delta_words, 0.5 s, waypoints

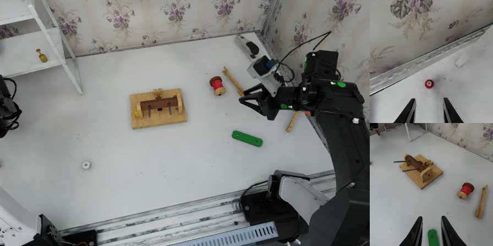R 169 505 406, -71 53 46, 55 0 84, 26. L -605 653 407, -68 71 19, 27 0 96, 36. Camera 712, 0 84 54, 100 0 0

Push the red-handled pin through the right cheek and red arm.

R right 0 tipaway 0 close 1 L left 20 down 20 away 5 tipaway 0 open 1
